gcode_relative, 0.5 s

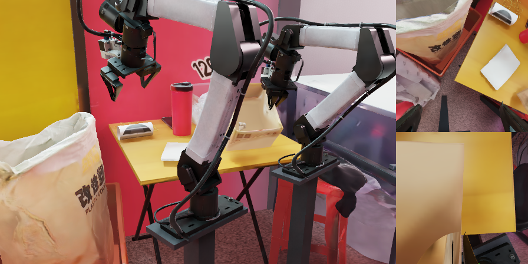R 171 -246 157, 34 -13 -93, -47 -88 -5, 4. L 270 223 259, 48 -16 -86, 6 -97 22, 92. Camera -552 755 452, 70 -65 -30, -68 -73 0

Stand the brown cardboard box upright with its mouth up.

T1 G91 G1 X-2.2 Y5.1 Z-15.7 A8.8 B13.8 C-7.7 S0.7
T2 G91 G1 X-2.7 Y-31.3 Z-46.0 A-12.0 B0.7 C4.4 S34.3
